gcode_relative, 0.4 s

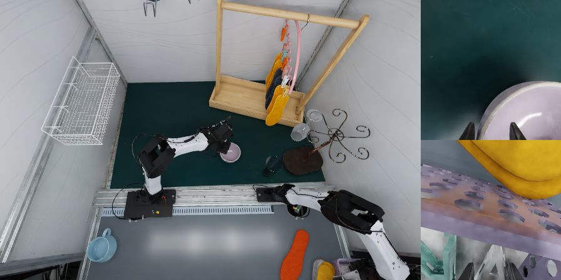R -324 -540 73, -5 -13 -99, 98 21 -8, 27. L 248 -49 61, 27 -35 -89, -51 -84 18, 29. Camera -179 31 985, 45 -1 -89, -2 -100 0

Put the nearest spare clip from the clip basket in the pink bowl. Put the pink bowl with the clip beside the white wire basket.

T1 G91 G1 X0.0 Y0.0 Z0.0 A0.1 B-0.1 C0.0 S18.4
T2 G91 G1 X0.3 Y-0.3 Z0.3 A0.1 B-0.2 C-0.3 S15.2
